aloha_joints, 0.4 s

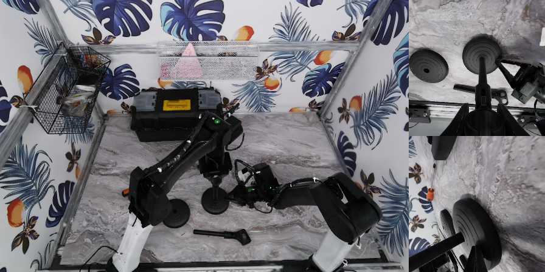R joints 28 100 37 15 -37 55, 277 -43 30, 18 78 -60, -13 -59 -80, 0. L joints -44 125 130 -96 4 -50, 284 11 178, -5 -4 -100, 11 -99 3, 34. Camera -118 54 883, 64 -1 -77, -2 -100 0
[-0.774, 2.181, 2.270, -1.673, 0.067, -0.878, 0.37, 0.480, 1.746, 0.641, 0.255, -0.653, 0.952, 0.00]

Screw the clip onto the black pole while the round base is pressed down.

[-0.788, 2.195, 2.282, -1.653, 0.039, -0.660, 0.00, 0.485, 1.766, 0.615, 0.203, -0.620, 0.945, 0.00]
